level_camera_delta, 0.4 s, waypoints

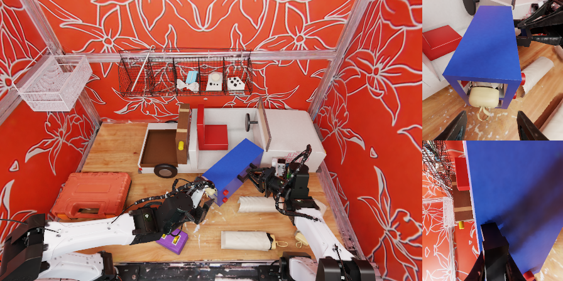R 135 695 429, -73 29 62, 20 96 -20, 21. L -28 699 342, 57 47 68, 76 2 -65, 56. Camera 874, -1 76 65, 100 1 0

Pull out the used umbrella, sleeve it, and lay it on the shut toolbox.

R500500500500500500479 L485518510499510500499
